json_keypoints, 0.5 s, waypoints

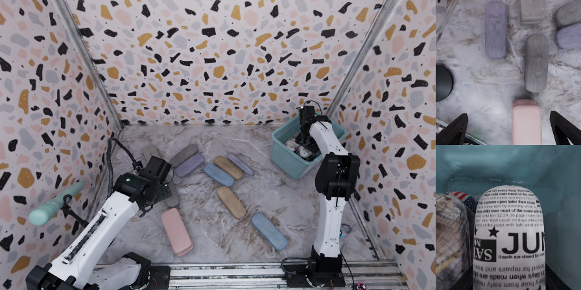R 503 -400 109, 22 -42 -88, -77 -63 10, 61. L 220 275 180, 39 22 -89, 46 -89 -2, 93. Camera -130 58 878, 64 -3 -77, -2 -100 2
{"right": {"points": [476.4, -350.0, 214.3, 534.6, -374.5, 104.5, 471.9, -425.3, 112.5]}, "left": {"points": [172.8, 248.4, 287.1, 246.0, 225.0, 178.9, 194.3, 325.4, 181.2]}}

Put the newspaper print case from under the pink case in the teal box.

{"right": {"points": [476.5, -350.6, 216.3, 520.4, -388.3, 109.3, 489.3, -413.0, 112.7]}, "left": {"points": [172.8, 248.4, 287.0, 246.1, 224.6, 178.8, 194.0, 325.8, 181.2]}}
